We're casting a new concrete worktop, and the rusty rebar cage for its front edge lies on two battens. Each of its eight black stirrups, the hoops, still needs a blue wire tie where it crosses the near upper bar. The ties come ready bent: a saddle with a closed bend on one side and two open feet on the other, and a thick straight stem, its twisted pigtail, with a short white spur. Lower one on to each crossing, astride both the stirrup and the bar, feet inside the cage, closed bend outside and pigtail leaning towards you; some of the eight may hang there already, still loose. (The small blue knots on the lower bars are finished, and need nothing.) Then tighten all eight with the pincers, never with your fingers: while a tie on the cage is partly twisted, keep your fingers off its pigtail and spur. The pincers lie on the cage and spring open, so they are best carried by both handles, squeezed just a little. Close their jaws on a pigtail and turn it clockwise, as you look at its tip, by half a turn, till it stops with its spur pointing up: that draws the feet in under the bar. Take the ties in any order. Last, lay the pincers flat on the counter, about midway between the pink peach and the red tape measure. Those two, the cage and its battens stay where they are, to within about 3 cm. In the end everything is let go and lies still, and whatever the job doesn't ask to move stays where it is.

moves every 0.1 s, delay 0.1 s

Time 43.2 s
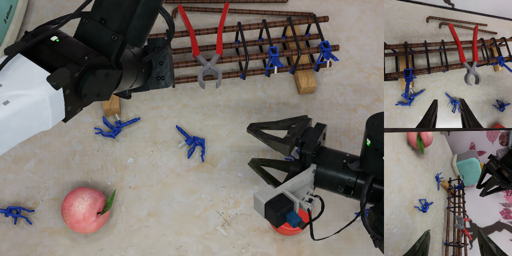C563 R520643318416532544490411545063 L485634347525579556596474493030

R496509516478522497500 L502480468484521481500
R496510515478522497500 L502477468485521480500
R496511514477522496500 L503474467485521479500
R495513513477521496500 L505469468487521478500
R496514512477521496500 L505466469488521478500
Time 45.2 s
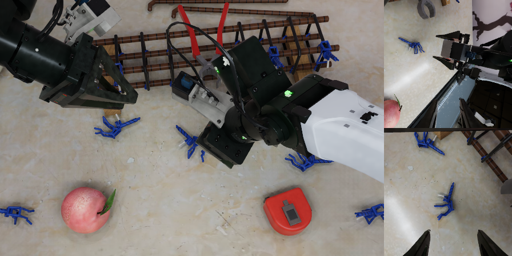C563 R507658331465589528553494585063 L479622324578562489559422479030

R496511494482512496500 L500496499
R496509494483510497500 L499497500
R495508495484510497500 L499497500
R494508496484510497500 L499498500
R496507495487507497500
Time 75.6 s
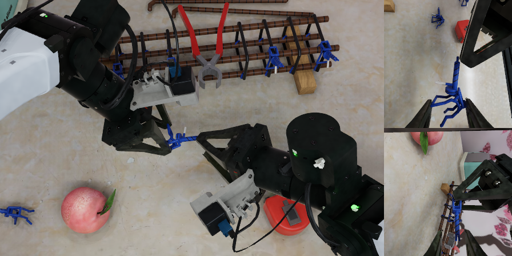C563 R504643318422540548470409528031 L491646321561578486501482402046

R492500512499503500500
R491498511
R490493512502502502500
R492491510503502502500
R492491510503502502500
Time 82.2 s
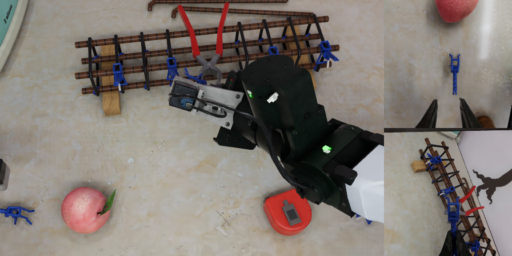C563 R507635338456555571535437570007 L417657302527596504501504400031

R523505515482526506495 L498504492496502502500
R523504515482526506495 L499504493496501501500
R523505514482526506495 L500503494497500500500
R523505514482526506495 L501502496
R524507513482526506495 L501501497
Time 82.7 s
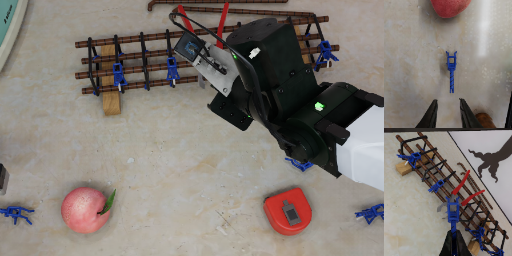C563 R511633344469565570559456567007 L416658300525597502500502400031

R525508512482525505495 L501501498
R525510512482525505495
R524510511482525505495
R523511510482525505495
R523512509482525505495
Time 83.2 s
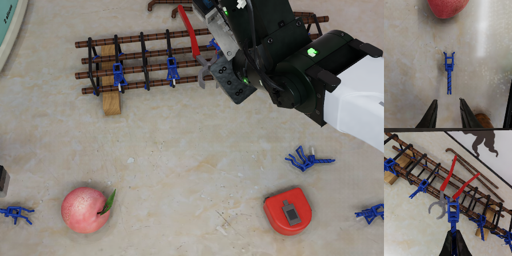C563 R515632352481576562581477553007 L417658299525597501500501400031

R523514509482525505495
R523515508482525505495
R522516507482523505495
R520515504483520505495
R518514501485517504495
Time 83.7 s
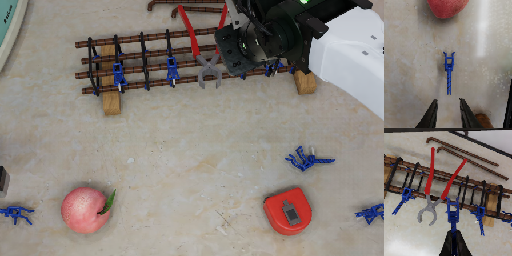C563 R519634357489584553594491534007 L417658299525597501500501400031

R514512497489512502495
R513511497490511501495
R512510499490511501495
R513509503490512502495
R515511504489512502495
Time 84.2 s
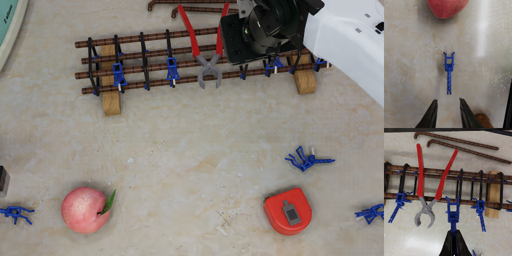C563 R520635359491588546598498522007 L417658299525597501500501400031

R514511500491509501495
R512510497493506499495
R509508494494503498495
R508507496496502498495
R508506497496502498495
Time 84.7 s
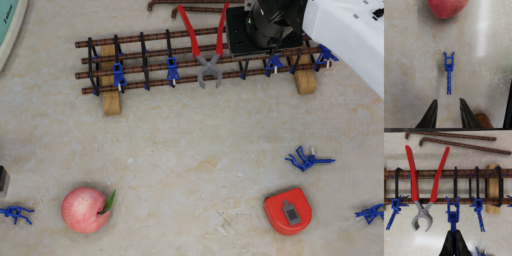C563 R522636359492590542599501515007 L417658299525597501500501400031

R508506498497502498495
R507506498497501498495
R506504499
R504502500
hold
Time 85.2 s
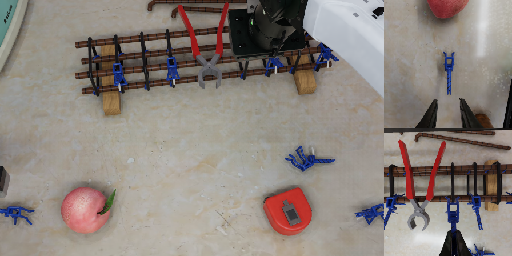C563 R524638359494592540599500514007 L417658299525597501500501400031

hold
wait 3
R500509501 L504512500500501500500
R500518501502499500495 L507524499
R500523501 L508530500
R500521501 L507529504
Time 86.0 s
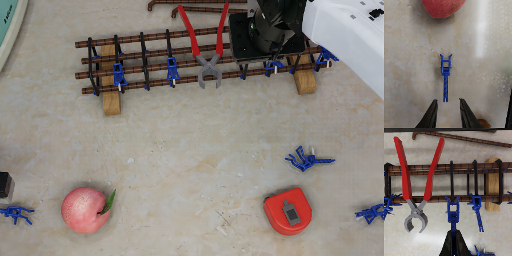C563 R525644358495593537599499514007 L419664297526596498499498400031

R498509505505499501495 L504521509503500501500
R499510503504499501495 L502516510503500501500
R500511502503499501495 L501508509503499501492
R500512502 L500504507503499501492
R501512500 L500501505502499501473
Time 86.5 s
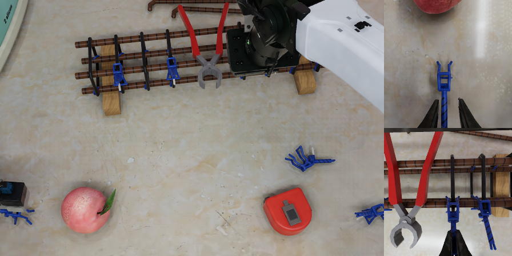C563 R524650360494591540599500514007 L420670298526597499498499400023

R501512500 L500500504501500501477
R500507501 L501499503501500500492
R499504501 L500500502501500501494
R499502500501499500514 L500500502501500501494
R500502500501499500512 L500499502500500501494
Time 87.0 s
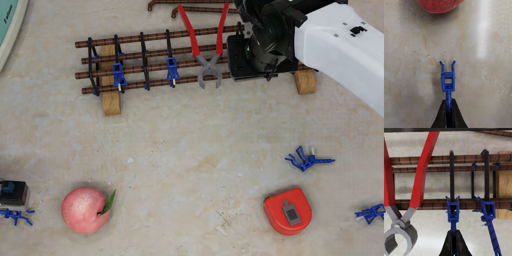C563 R524652360494591540599500514013 L420670299526597500499500400007

R500502499501499500509
R500502499
L499499501
L498499501
R500497500 L498493501
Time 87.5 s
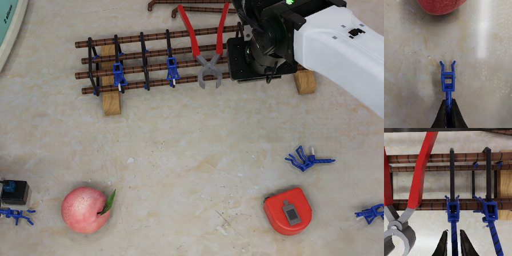C563 R524654360494591540599500515018 L420670299526597500499500400007

R500497500 L499487501
R501486495 L501473504500497500494
R501475490 L503461505500495500494
R503463482 L508462508500488500494
R504453477 L513470509498483500494
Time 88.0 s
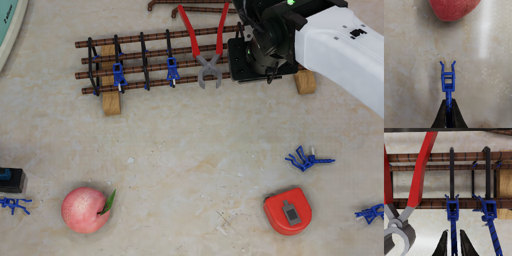C563 R525651358494591540599500515018 L420661303524597504502504400007

R504455480501502500500 L513482505496483499494
R508471475501509500500 L514485509496479499494
R513489469500517499500 L514482516497475499494
R521504461498524499512 L516480522498472499494
R524509461498527499512 L516479524499470499494
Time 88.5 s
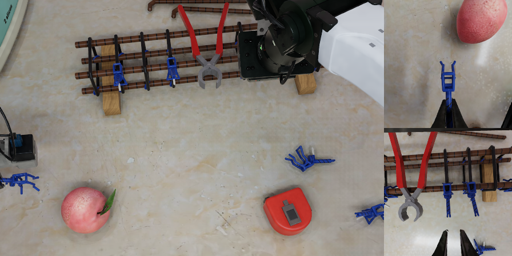C563 R528642349498591542600500505023 L427654308523597508524502403007

R525508463500529499507 L515481524498469500494
R525506465502530499500 L514482524497468500494
R525505464502531499500 L513482526498468500494
R526505464503531499500 L512482526498467501494
R528506464502532499500 L512482526498468501494
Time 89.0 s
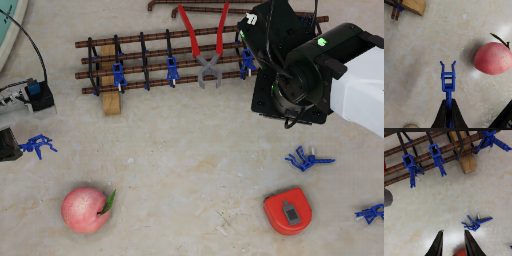C563 R537647335512591539596499473029 L435647318521597513555500417007

R529507463502532498500 L512481526499468501494
R528507463502531498500 L512481526499468501494
R528507462502531498500 L511481526499467501494
R529507461502531497500 L511483527499467501494
R530507461502531497500 L511485527499468502494
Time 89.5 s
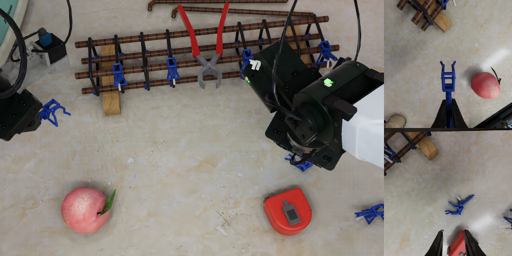C563 R545651322524591534581500442029 L443639328515597517580498441007

R530507460502531496500 L511489527499468502494
R531507459501531496500 L511491528499468502494
R531507459501531496500 L511495528500468502494
R531507459501530496500 L510498528500468502494
R524503469501522495500 L505500521501476502494
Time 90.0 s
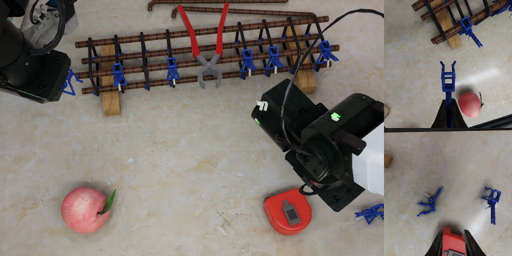C563 R554656309534591525556502417029 L450637338509598519596497471007

R522502472500520495500 L503501520501478502494
R520501475500518495500 L502501519501480503494
R522503473499517495500 L504501521502481503494
R519501475499514495500 L503502517502485503494
R515499482499509495500 L501502514501486503494
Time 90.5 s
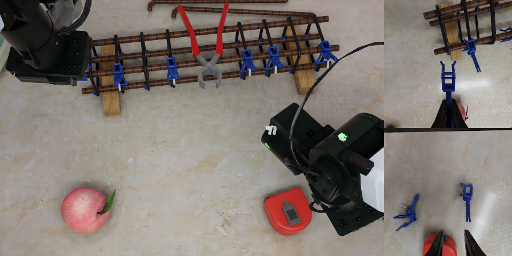C563 R559658301539590519538503407029 L454638343504598519600497493007

R511497487498506495500 L500500514502488503494
R509497489497503495500 L500500515502489502494
R508497490497502495500 L500501514502490503494
R508497490497501495500 L500501513502490503494
R508497490497501495500 L500501513502491503494
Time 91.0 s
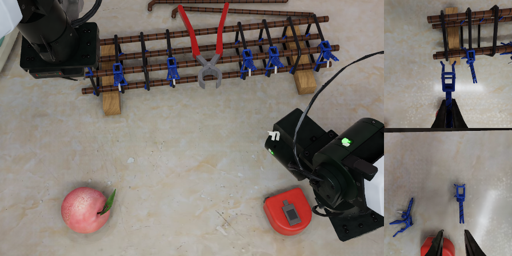C563 R560658300540590518534504406029 L457639347501598518600498506007

R508497491497501495500 L500501512502491503494
R507497494498501496500 L498501510502493503494
R505498497499500497500 L496500508502495503494
R503498499 L495500506502497503494
R501499501 L495499507502498503494
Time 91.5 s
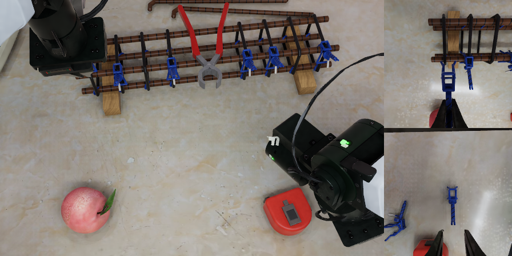C563 R562657298543589515533500406029 L458640348500598518599498512007

L495499507502499503494
L495499507502499503494
L495500506502499503494
L496500504
L497500503
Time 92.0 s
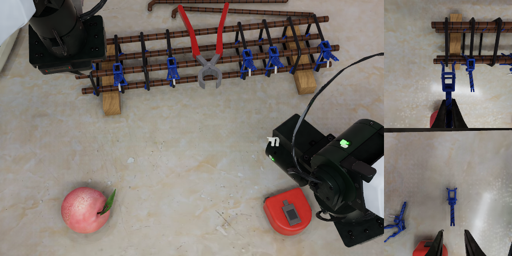C563 R562657298544589515533500406029 L457639349497598519599500513007

L499500502
L500500502
L500500502
hold
hold
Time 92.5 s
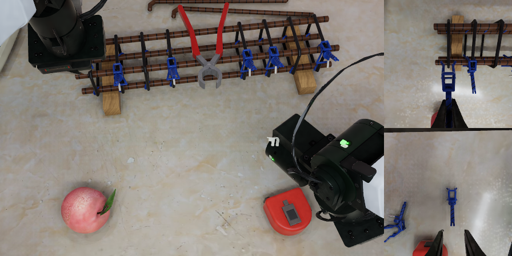C563 R562657298544589515533500406029 L456639350497598520599501513007

hold
hold
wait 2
R504511501 L500510498
R508522502500501500500 L500520496501501501494
R512529503 L500525495
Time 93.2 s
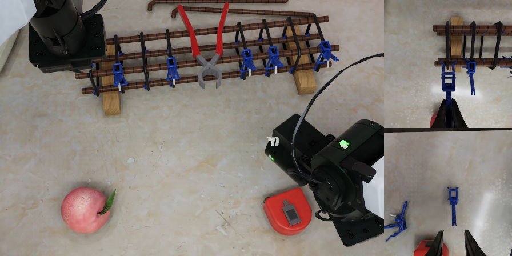C563 R562659298543589516534500406029 L456642350497598519599501513007

R513529505 L499519496
R509523507 L502506502505501499494
R507519507 L501505500504501499494
R504512506500500500493 L500505500503501499494
R503508504500500499493 L500506499
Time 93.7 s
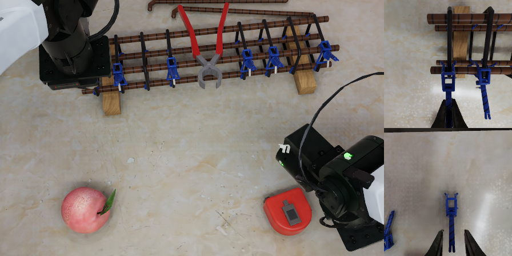C563 R566667299542589516532501405027 L456652350496598519599502513007

R503505501499500499474 L500506499
R503504499498500498477 L500506499
R504504498498500498492 L500503498
R504504498498500498494 L500499498
R503504498498500499494 L500498498501501500514
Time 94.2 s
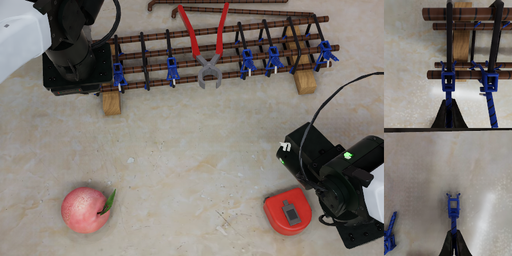C563 R566667300543589517533502406007 L456655350496598520599501513007

R503504498498501499494 L500498498501501500511
R502504498 L500498498501501500509
R500504497 L499498497
R499503497 L499496497
R498503497 L500494498
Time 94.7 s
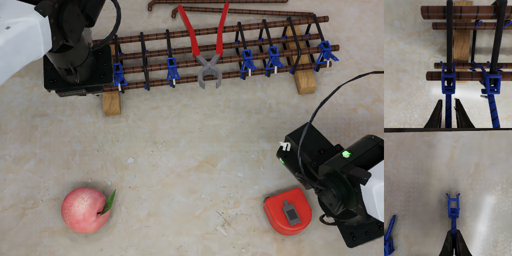C563 R567668300545588517533501406007 L456656350496598520599501513018

R498497497 L500495499
R498492497 L500497499
R498473497498499502494 L500488496
R498455499498497502494 L501478493
R496436505500489503495 L504461489
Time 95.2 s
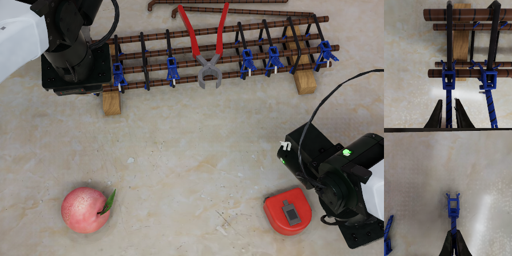C563 R567664300544588515533499406007 L456654349496598520599502513018

R497427506500482502495 L507447488502500499500
R500433502498479500494 L515455485506497496500
R502441500496479498495 L520472482508493494500
R503449499495480498495 L523488482509491493500
R501450503496479498495 L528497486511489492512
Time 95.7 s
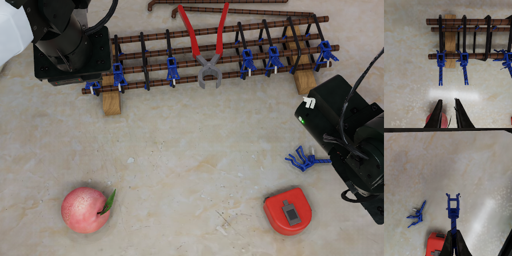C563 R565641304538589525552501415007 L462638343500596528599496513018

R499449507498478499495 L531497492514488490512
R498455507499480500495 L529494498514488490507
R495461515499479500495 L532490500517487488500
R493466522498478501495 L534488500519485487500
R491473521499481501494 L528491500515487489500
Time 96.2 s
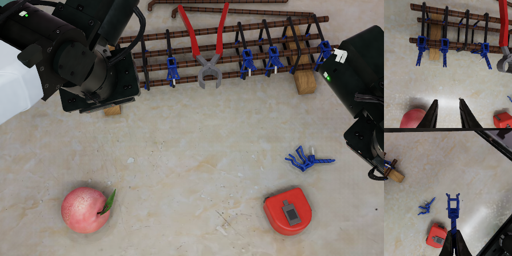C563 R564626310533590530571498429007 L473637336506590543596484521029

R488481528500481501495 L529489501515487489500
R485486533500480502495 L528489503516486489500
R485487539501481503495 L525491500516486489500
R482487545503480504495 L528490498516487489500
R480487547504479504495 L527488500517487488500
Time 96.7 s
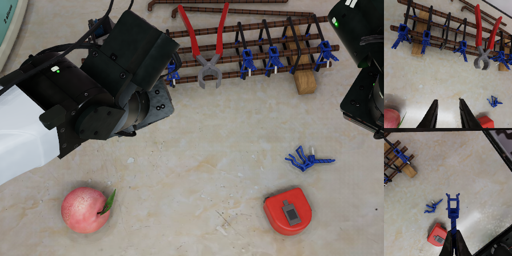C563 R562623321527591531583493445007 L485635332510581557592470526029

R479487548505479505495 L527487500517486488500
R478487551505479505495 L528488499517486488500
R478487551506479505495 L528487498517486488500
R478486551506479505495 L527487499517486488500
R478488551506479505495 L526489498517486488500
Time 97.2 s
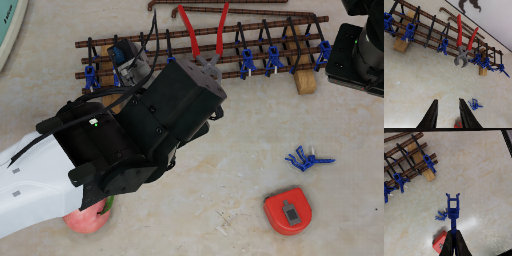C563 R557624337518592534594494466007 L496631327513568572585455528029

R478488551506478505495 L527491498517485488500
R479489548506479505495 L526495498515486489500
R479499544506478505495 L528497497515486489500
R480506539506478505495 L528496497516485489500
R482508533506480505495 L526494497515486490500
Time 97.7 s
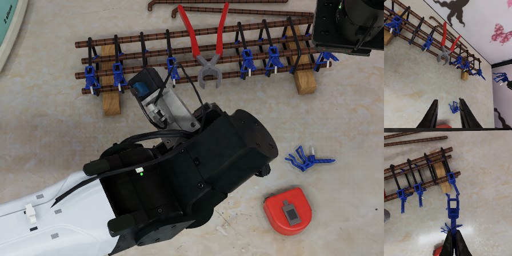C563 R553627352508593535599496488007 L507628323511553584575440528029

R483509528506482505495 L523492499514488490500
R485510523506485504495 L518490501512489491500
R486509520506487504495 L515491502511490492500
R487506518506490504495 L514493502509492493500
R488502518506492505495 L512497502507493495500
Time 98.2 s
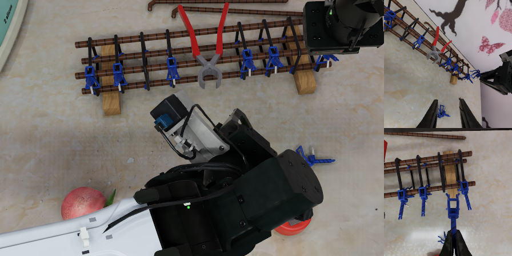C563 R551635357502594535600496505007 L514626320507541591567430526029

R489500517506493505495 L511498502506494496500
R490499516506494505495 L511498502505495496500
R490500514506494504495 L511499501505496497500
R490500513506494504495 L511500500505496497500
R490499513506495504495 L511501501504496497500
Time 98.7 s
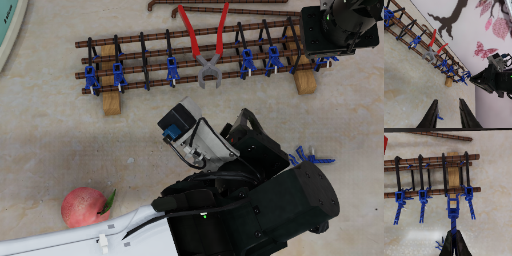C563 R550639359499594535599497510007 L516625319505536593563427525029

R491496513506496505495 L509502502503497498500
R491493513506497505495 L507502502502497499500
R492492511505498504495 L505502503502498499500
R491492510505498504495 L506503502
R491491510505498504495 L506504502
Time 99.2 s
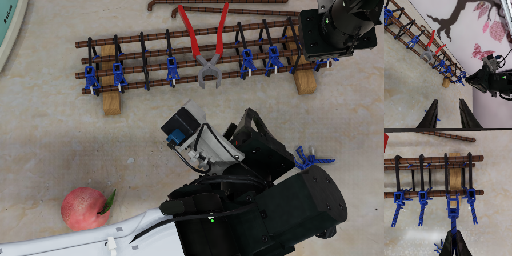C563 R550640360498593536599497513007 L517624319504534594561425524029

R491491510505499504495 L505504502
R492491509505499504495 L503502501
R494492507504499503495
R495493505503499502495
R497494503
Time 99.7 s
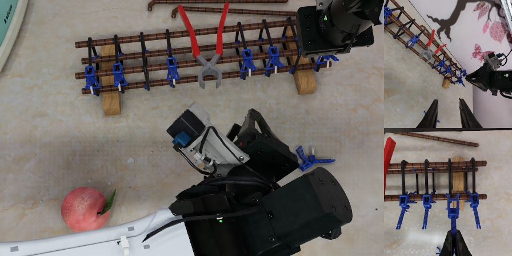C563 R548639362495592538599500514007 L518625320503533594561425524029

R499495502
R500497501
hold
hold
R501501498
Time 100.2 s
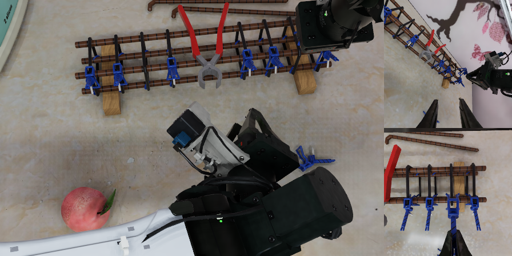C563 R548638363494591540599500514007 L518625320503533594561425524029

R501501498
R501501498
R500501498
R500501498
R501501498
R501501499
R501501498
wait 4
R500505497
R500510495499499500495
R500514495
R500512499
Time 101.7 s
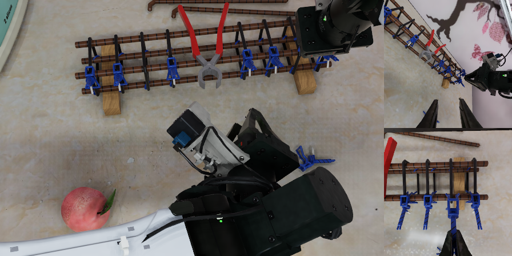C563 R549642360495593536599500514007 L518625320503533594561425524029

R498509503504499501495
R498508505505499502495
R498509503504499501495
R499510501
R499510500
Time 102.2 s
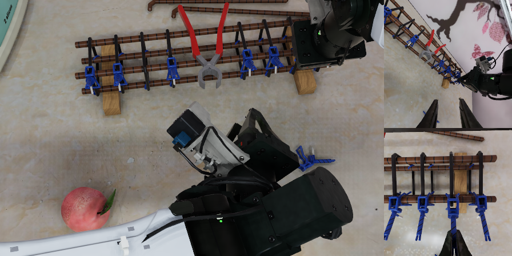C563 R548648362495592538599500515007 L518625320503533594561425524029

R500512500
R499512499
R499512501
R499508501
R500506501
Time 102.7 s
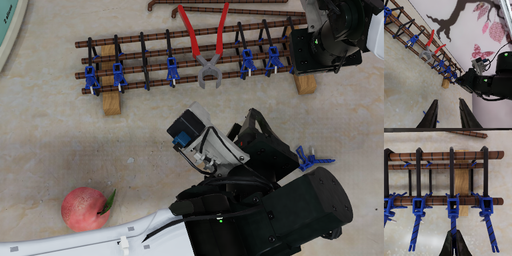C563 R548652362494592539599500515007 L518625320503533594561425524029

R499504500500500501514
R499503500500500501512
R499504500500500501509
R499503500
R499503500
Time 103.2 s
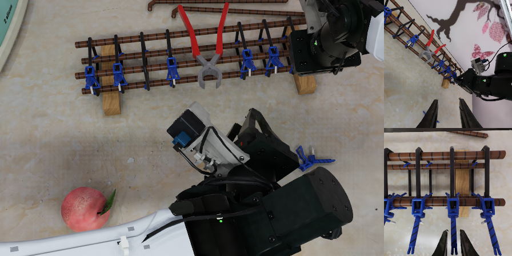C563 R548653362494592539599500515018 L518625320503533594561425524029

hold
hold
hold
R501489495
R502478490
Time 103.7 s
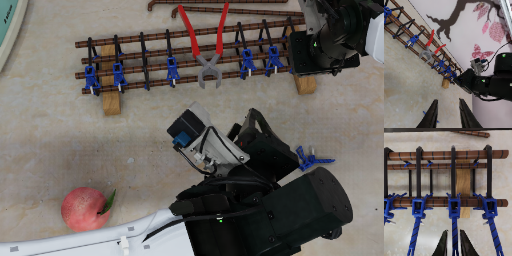C563 R548653362493592539599501515018 L518625320503533594561425524029

R503464481500499500500
R504450475501498500500
R504456476503490500500
R503470479504482500500
R503492479503475499540
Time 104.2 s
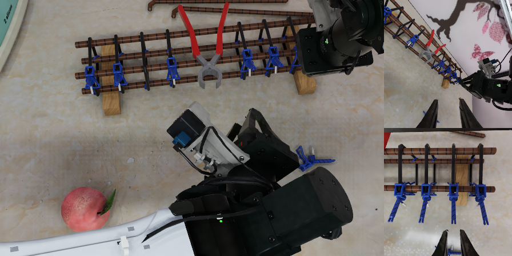C563 R548642355490591540598501522018 L518625320503533594561425524029

R504508478501473498540
R503510482502471498529
R500504486505470499508
R498499487507469500500
R499498487508469501500
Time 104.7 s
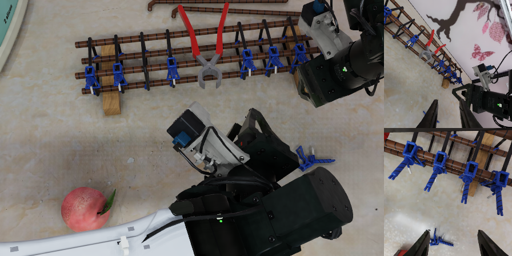C563 R551649347481593533586500552064 L518625320503533594561425524029

R499500486508469501500
R498501486507468501500
R498502485507468501500
R497502484506468501500
R498503483506468501500
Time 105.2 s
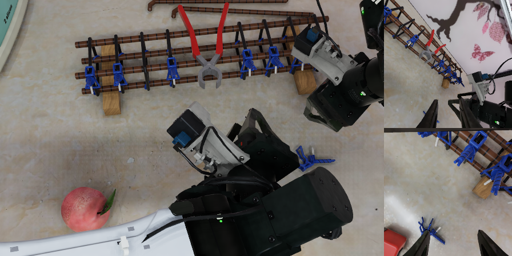C563 R552654341470591527562498578064 L518625320503533594561425524029

R498503482506468501500
R498504481506468501500
R498505479505469501500
R498505478504469501500
R499506477503469502500
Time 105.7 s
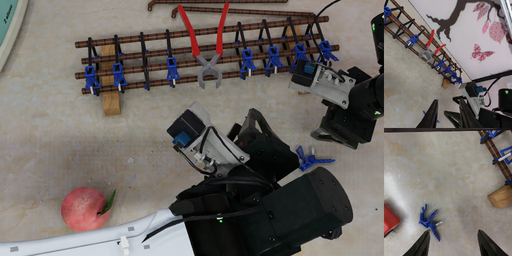C563 R553658335462590520531492595064 L518625320503533594561425524029

R499507476502470502500
R499508476500473501500
R498509477499477501500
R498507481497484502500
R499507482496486502500
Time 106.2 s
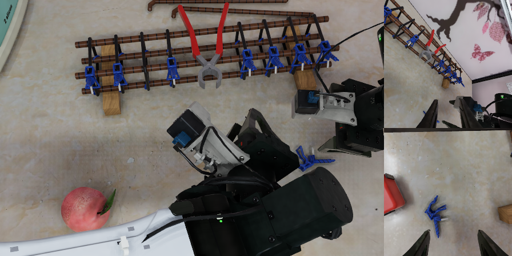C563 R554661331458590513502486599064 L518625320503533594561425524029

R499507483496487502500
R499508482496487502500
R499507482496487502500
R499507482495488502500
R499505484495492502500
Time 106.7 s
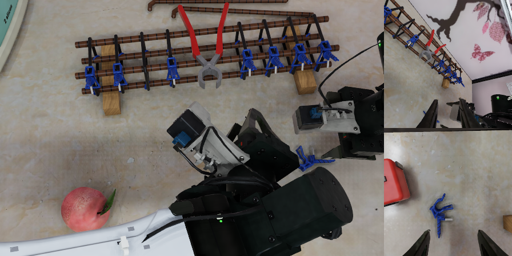C563 R554663329457590509487484598064 L518625320503533594561425524029

R498503485495495502500
R498502487495497502500
R498501488494498502500
R498500489494499502500
R498500489494499502500
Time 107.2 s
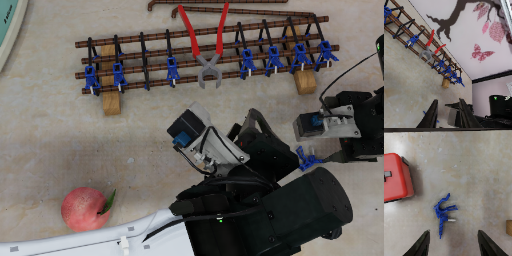C563 R554664328457590506483485597064 L518625320503533594561425524029

R498500491495500502500
R499500494497500502500
R500499497
hold
hold
